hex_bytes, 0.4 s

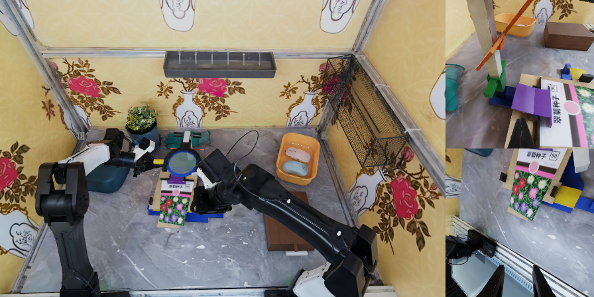R -61 661 338, -53 83 14, 83 49 27, 30. L -225 767 567, 92 37 11, 13 -2 -99, 0. Camera 902, 1 76 65, 100 -1 0

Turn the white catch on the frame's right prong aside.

A288397885A782B5B3A9A8058067FE803801817FFF
